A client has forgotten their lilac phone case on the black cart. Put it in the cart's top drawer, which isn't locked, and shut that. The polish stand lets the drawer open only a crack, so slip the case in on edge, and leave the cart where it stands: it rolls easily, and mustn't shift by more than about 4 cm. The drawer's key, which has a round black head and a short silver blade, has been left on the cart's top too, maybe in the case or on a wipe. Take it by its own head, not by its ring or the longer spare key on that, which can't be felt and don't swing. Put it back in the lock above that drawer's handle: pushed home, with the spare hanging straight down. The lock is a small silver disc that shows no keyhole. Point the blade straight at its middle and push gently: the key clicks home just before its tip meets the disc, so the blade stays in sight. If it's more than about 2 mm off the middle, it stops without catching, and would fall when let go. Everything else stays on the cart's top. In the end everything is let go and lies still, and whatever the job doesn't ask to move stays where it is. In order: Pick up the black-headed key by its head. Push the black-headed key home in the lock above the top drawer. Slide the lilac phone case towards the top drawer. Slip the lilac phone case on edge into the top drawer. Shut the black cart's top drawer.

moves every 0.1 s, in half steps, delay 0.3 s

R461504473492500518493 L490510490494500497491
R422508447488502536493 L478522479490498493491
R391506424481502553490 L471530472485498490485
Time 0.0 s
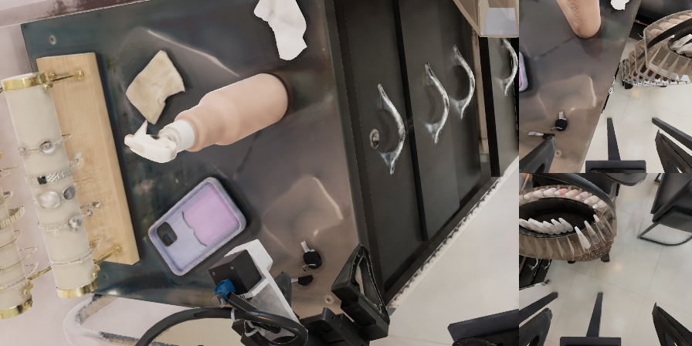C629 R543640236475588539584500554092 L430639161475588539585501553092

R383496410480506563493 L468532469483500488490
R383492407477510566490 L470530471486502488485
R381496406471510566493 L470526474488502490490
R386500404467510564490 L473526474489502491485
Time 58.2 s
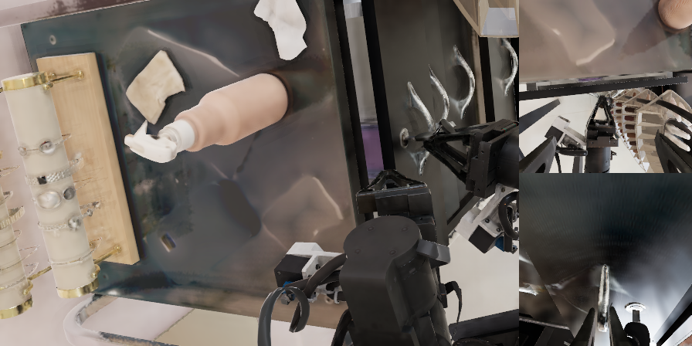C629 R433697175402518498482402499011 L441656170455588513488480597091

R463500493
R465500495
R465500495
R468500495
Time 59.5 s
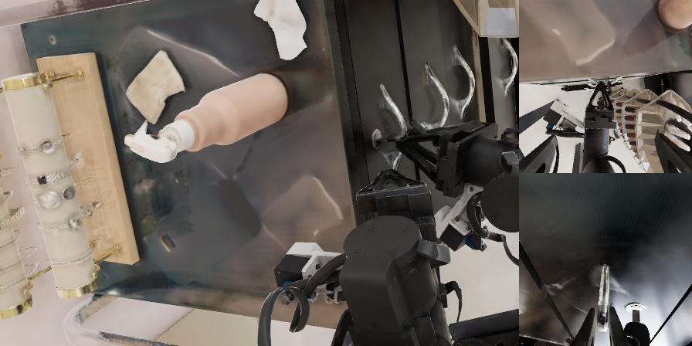C629 R425697173401517498483401499011 L441656170455588513488480597091

R492500500
R492500500
R493500501
R492500500
R492500500
R492500500
R492500500
R492500500
R492500500497502503520
R492500500497502503520
R494502500494502503515
R503516503487504498500
R503516503486504497500
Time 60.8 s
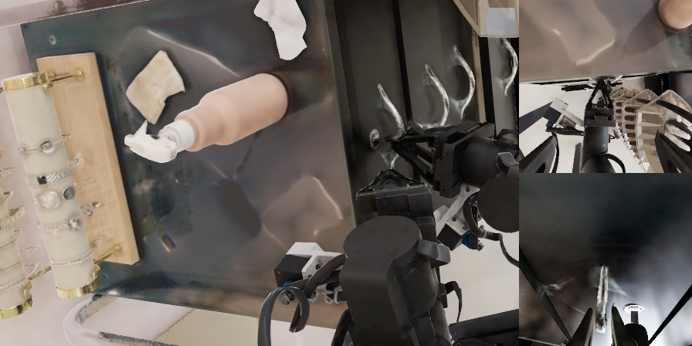C629 R424696173401515498485401496023 L441656170455588513488480597091

R504516502487504495500
R524514502487502495500
R541514503490502495500
R552516503493500496500
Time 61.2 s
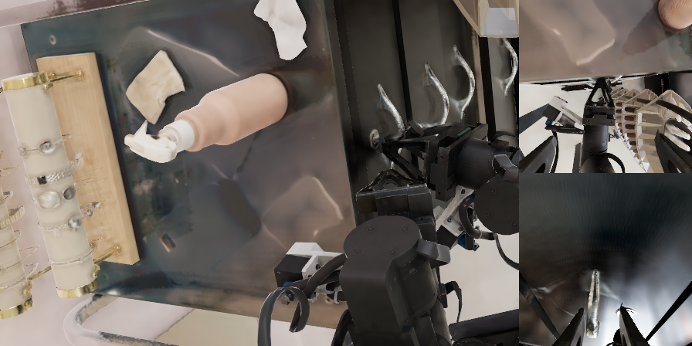C629 R423695173401514499487401494030 L441656170455588513488480597091

R542510504496500496500
R537490504
R534480504
R534478504
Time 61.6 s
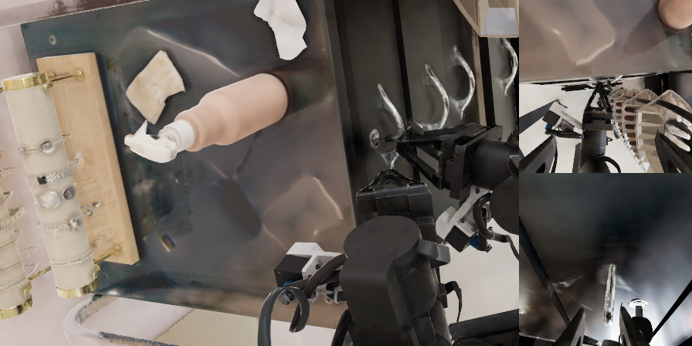C629 R427699173401516499485401498030 L441656170455588513488480597091

R532476505
R531476504
R531478504
R531478507
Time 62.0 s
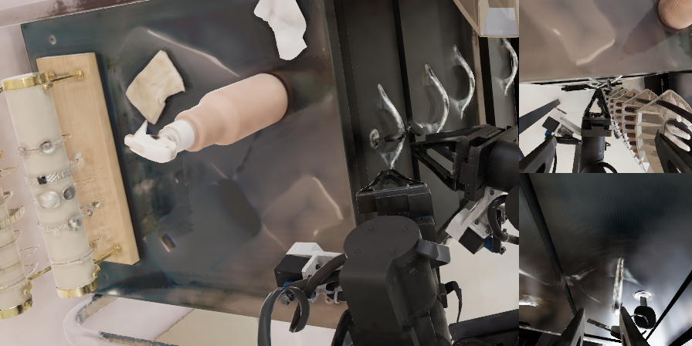C629 R431700172401516499484401498030 L441656170455588513488480597091

R527478505
R521478505
R517480503
R514480503
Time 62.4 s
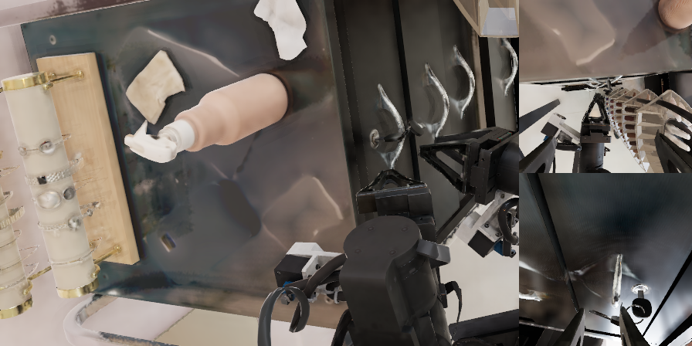C629 R434700172401516499484401498030 L441656170455588513488480597091

R514480503
R510482502
R506490500
R504500502
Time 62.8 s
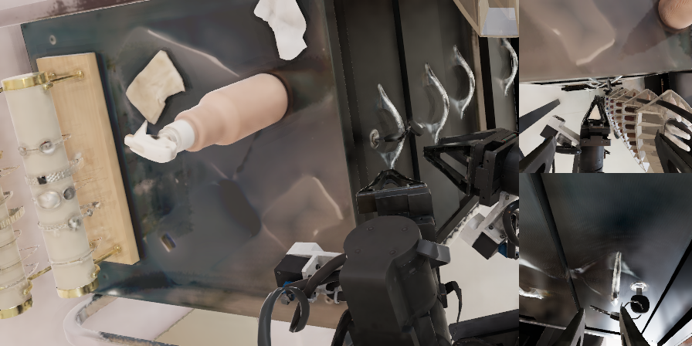C629 R435699172401516499484401498030 L441656170455588513488480597091

R503502503
R501502501
R500500500
hold
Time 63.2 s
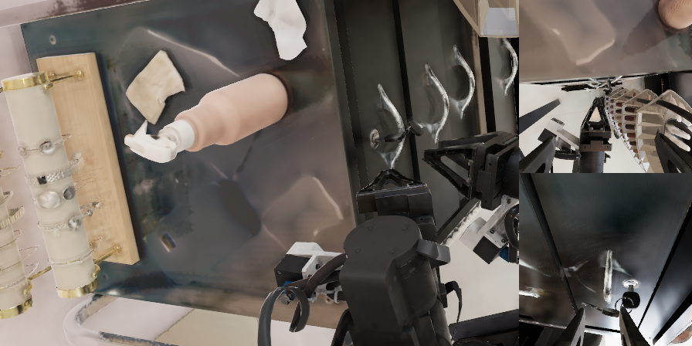C629 R436697172401515499485401499030 L441656170455588513488480597091

hold
hold
hold
hold
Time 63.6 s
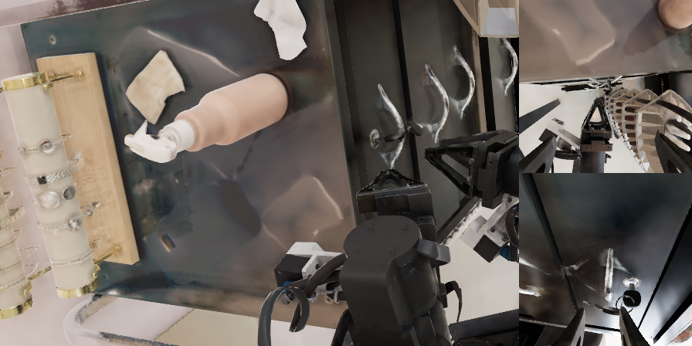C629 R436697173401515499485401499030 L441656170455588513488480597091

hold
hold
hold
hold
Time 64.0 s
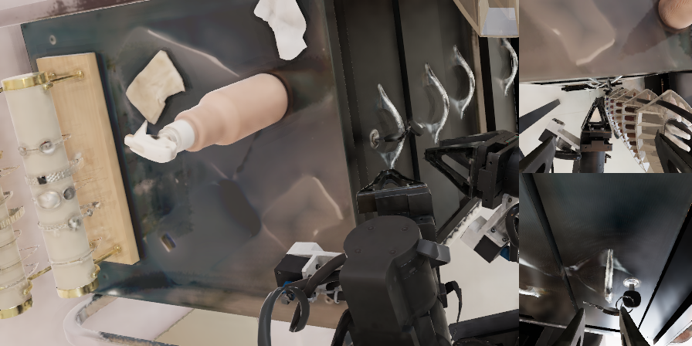C629 R436697173401515499485401499030 L441656170455588513488480597091

hold
hold
hold
hold
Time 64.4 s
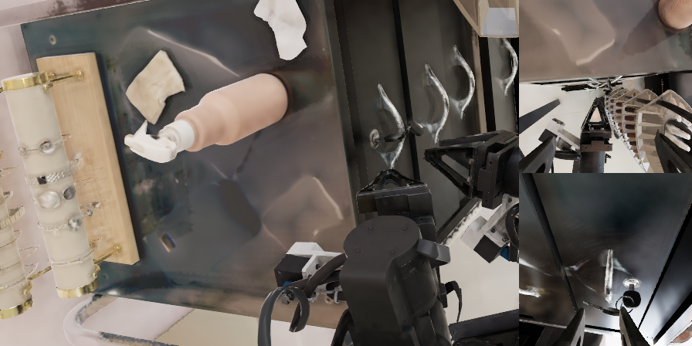C629 R436697173401515499485401499030 L441656170455588513488480597091

done
